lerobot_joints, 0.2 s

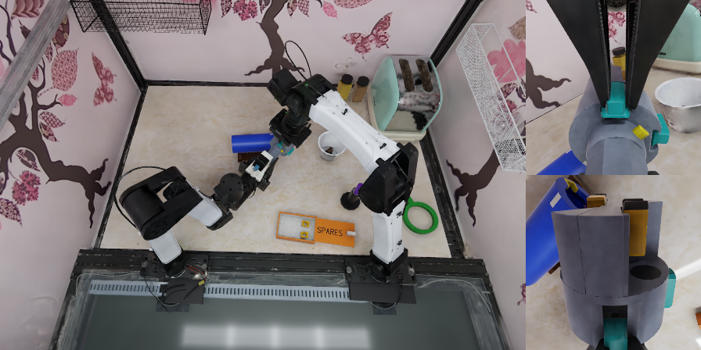R joints 41 117 120 -78 -5 77, 333 -12 196, 13 21 -97, -59 -76 -25, 11. L joints -47 100 21 78 -11 13, 303 24 152, 81 -59 -2, -57 -78 -25, 34. Camera -130 20 875, 46 3 -89, 3 -100 -2
{"right_j1.pos": 41.0, "right_j2.pos": 117.4, "right_j3.pos": 119.5, "right_j4.pos": -78.2, "right_j5.pos": -4.9, "right_j6.pos": 77.3, "right_grip.pos": 12, "left_j1.pos": -46.9, "left_j2.pos": 100.1, "left_j3.pos": 21.3, "left_j4.pos": 77.9, "left_j5.pos": -11.3, "left_j6.pos": 13.2, "left_grip.pos": 36}

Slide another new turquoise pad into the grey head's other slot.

{"right_j1.pos": 39.6, "right_j2.pos": 117.4, "right_j3.pos": 119.7, "right_j4.pos": -77.4, "right_j5.pos": -2.2, "right_j6.pos": 76.0, "right_grip.pos": 7, "left_j1.pos": -46.9, "left_j2.pos": 100.1, "left_j3.pos": 21.3, "left_j4.pos": 77.9, "left_j5.pos": -11.2, "left_j6.pos": 13.2, "left_grip.pos": 0}
